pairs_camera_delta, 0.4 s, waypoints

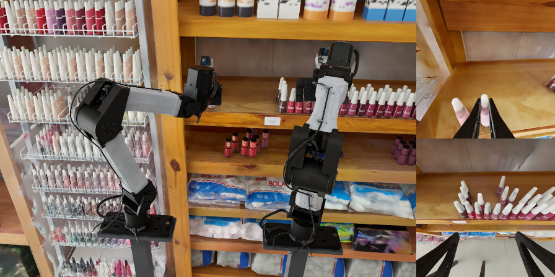R 321 -132 1032, 5 1 100, 100 5 -5, 95. L 8 -168 1152, 19 -36 91, 98 8 -17, 15. Camera 749, 0 -85 -53

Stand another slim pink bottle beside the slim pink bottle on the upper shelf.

R: position x=+0 y=+0 z=+0 | L: position x=-1 y=+2 z=+1 rotation rx=+0.2 ry=-0.4 rz=+0.7 grip=-15
